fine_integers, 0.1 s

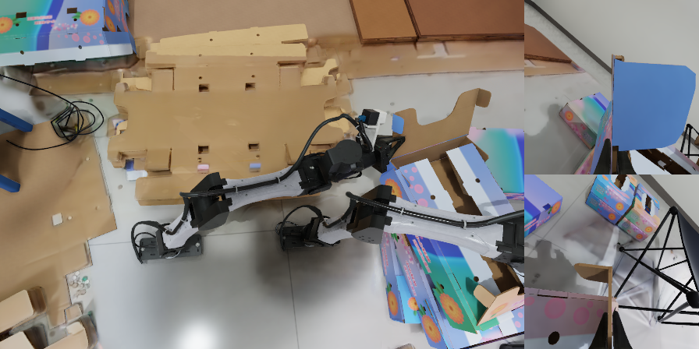R -162 -683 402, -11 -85 -52, -82 -22 53, 3. L 161 -414 377, 34 -94 8, -75 -23 62, 3. Camera -151 -29 1017, 36 -6 -93, -8 -100 3
-16246,-68280,40201,18755,-10517,4551,279,16109,-41379,37740,15205,-4262,9994,310

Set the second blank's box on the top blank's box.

-17480,-68990,40843,18543,-10527,4454,0,15193,-42650,37417,15176,-4371,9877,0
